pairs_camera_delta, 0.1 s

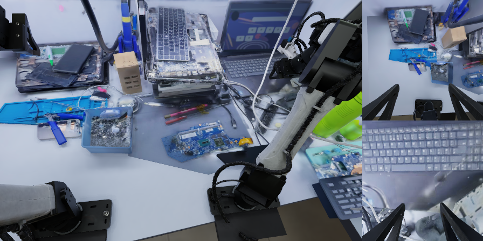R 401 -182 743, -18 20 96, 97 -11 21, 66. L -342 -137 358, -13 12 98, 99 -9 14, 94. Camera 551, 7 -56 -82

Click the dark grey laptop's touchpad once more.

R: position x=+13 y=-18 z=-51 rotation rx=+1.9 ry=+0.6 rz=-1.3 grip=+28 | L: position x=+0 y=+0 z=+0
